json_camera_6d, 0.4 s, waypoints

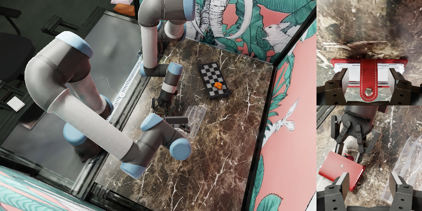R 70 92 1026, -3 -22 98, 100 -3 3, 49. L 6 58 1215, -30 90 33, 91 37 -19, 50. Camera 1135, 0 -46 -89
{"right": {"position": [0.070, 0.092, 1.026], "rotation": [-0.023, -0.976, -0.217, 0.999, -0.029, 0.025], "gripper": 0.049}, "left": {"position": [0.006, 0.058, 1.215], "rotation": [0.290, -0.241, 0.926, 0.909, 0.373, -0.187], "gripper": 0.050}}

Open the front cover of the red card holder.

{"right": {"position": [0.070, 0.092, 1.027], "rotation": [-0.021, -0.976, -0.217, 0.999, -0.028, 0.026], "gripper": 0.049}, "left": {"position": [-0.002, 0.068, 1.189], "rotation": [0.289, -0.246, 0.925, 0.909, 0.372, -0.185], "gripper": 0.050}}
